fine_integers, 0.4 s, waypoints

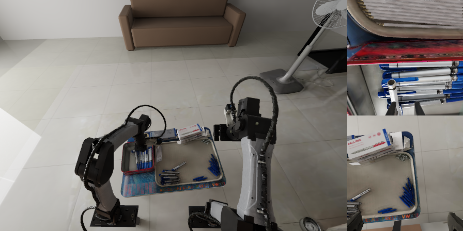R 275 -274 312, 48 0 -88, 1 -100 0, 93. L 322 136 64, -2 2 -100, -99 -13 2, 21. Camera -53 -47 824, 64 0 -76, 1 -100 1
27497,-27422,31225,30443,172,7695,9320,32192,13580,6358,23618,-20705,-378,2077

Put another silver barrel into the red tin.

27490,-27419,31230,30443,173,7695,9320,21399,600,8598,22777,-21651,-182,2119
